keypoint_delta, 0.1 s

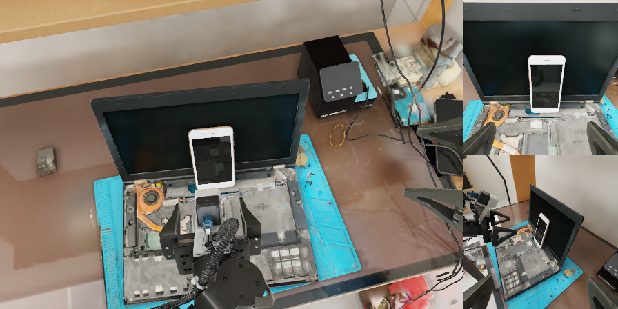R 245 474 246, -90 27 35, 37 2 93, 93. L -34 594 226, -9 26 96, 100 -1 10, 93. Camera 768, 0 88 48, 100 0 0

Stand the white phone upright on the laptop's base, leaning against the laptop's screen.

R500500500498500496502500504 L495505495498504503489502495
